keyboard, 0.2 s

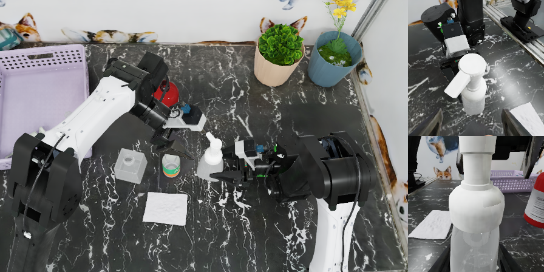R 84 802 333, -100 3 -3, -3 -1 100, 52. L 33 713 350, 78 53 -32, -38 1 -92, 68. Camera 858, 6 89 46, 100 -7 0

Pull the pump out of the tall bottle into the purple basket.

R> r2 w1 i1 x40 L> d13 f7 s2 i1
